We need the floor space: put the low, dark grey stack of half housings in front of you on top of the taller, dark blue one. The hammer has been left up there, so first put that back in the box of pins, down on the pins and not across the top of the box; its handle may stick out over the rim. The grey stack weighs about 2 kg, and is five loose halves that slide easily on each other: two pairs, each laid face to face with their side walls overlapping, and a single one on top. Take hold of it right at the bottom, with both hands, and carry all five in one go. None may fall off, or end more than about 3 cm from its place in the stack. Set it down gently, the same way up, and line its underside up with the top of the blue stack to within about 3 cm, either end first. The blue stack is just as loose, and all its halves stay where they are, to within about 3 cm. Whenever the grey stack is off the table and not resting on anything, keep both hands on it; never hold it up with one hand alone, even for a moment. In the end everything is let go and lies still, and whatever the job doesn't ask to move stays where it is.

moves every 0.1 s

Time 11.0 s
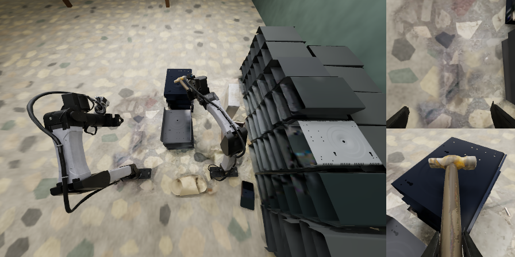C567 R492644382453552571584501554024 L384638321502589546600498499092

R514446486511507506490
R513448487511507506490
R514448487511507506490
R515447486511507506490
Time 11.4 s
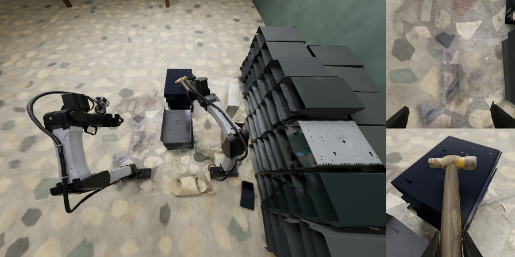C567 R494644380456552573586501551024 L384638321502589546600498499092

R514446487512506506490
R512446489512505506490
R510448491512504506490
R508450492511504506490
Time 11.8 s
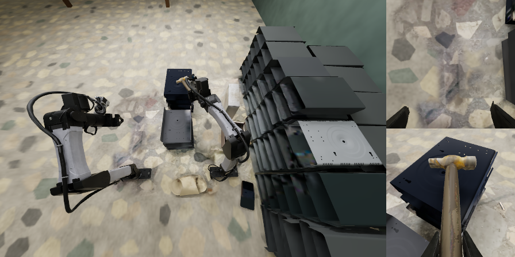C567 R495643379457552574587500550024 L384638321502589546600498499092

R508450492511503506490
R508450492511503506490
R508450492511503506490
R508450492511503506490
R508450492511503506490
R508450492511503506490
R508453493511503506490
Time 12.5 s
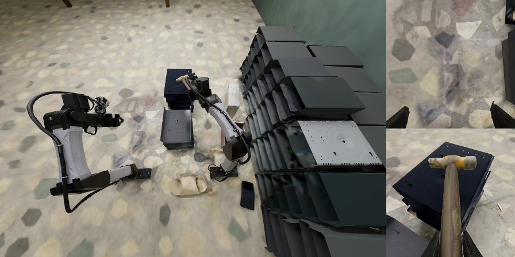C567 R495638378457548576587500549024 L384638321502589546600498499092

R507461494509502505490
R504477496505501503490
R503492499
R502498501
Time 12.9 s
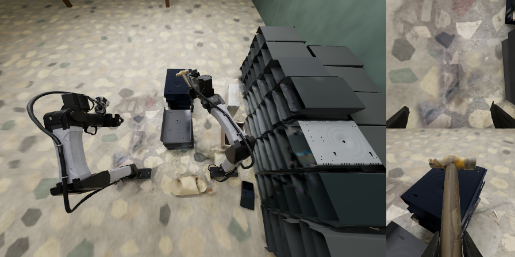C567 R496631377456542579588501548024 L384638321502589546600498499092

R502498501
R502498501
R502498501
R502498501
R502498501
R501498501
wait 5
R504500495500503500490
R508502490500505500490
R518506479499509499490
R523508469499512500490
R520504472500511500490
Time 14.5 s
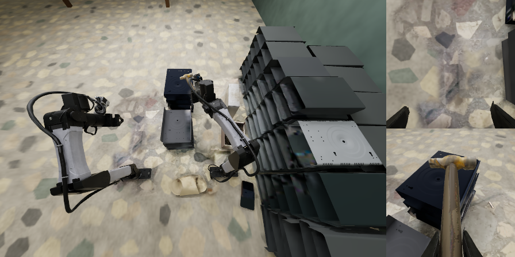C567 R501633370463544582591501541024 L384638321502589546600498499092

R521504472501513500490
R524509472500514500490
R528516467498516499490
R522514477499513499490
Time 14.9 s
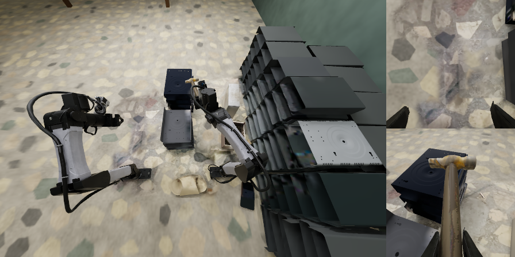C567 R508633360473543586595501530024 L384638321502589546600498499092

R524513477499514499490
R526517473498516499490
R529520468497517499490
R524516476498515498490
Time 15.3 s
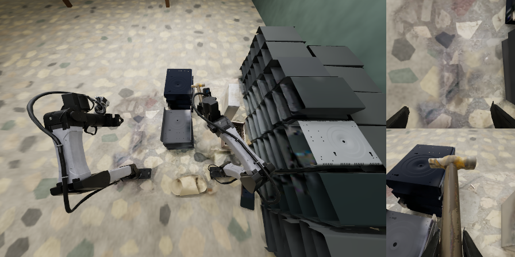C567 R514636350483544588598502518024 L384638321502589546600498499092

R526516477498516498490
R528519474498517498490
R532524468496518497490
R527519477497516497490
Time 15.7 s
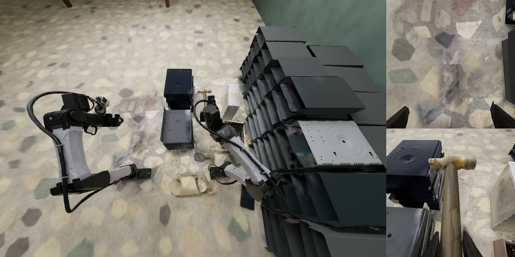C567 R521638340493545589600503506024 L384638321502589546600498499092

R528517478499517497490
R529519475498518497490
R534524468497519496490
R528519478498517496490
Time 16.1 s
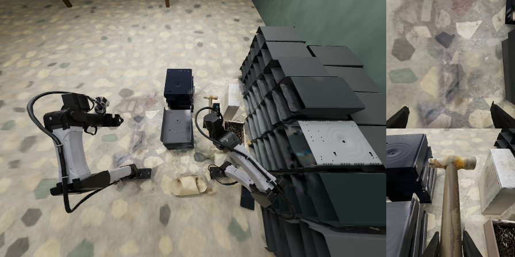C567 R527641331503547588600503495024 L384638321502589546600498499092

R529517478500518496490
R531519475499520496490
R536523469498522495490
R529516481500519495490
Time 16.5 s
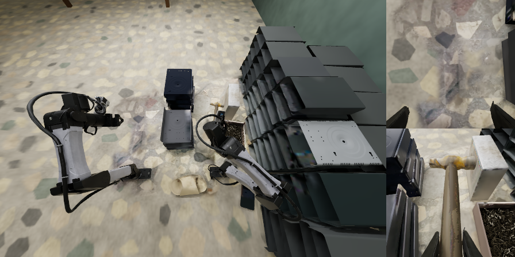C567 R533645322512550585599503484024 L384638321502589546600498499092

R530516484501522496490
R533521480500525495490
R528518484500522495490
R524516495503524497490
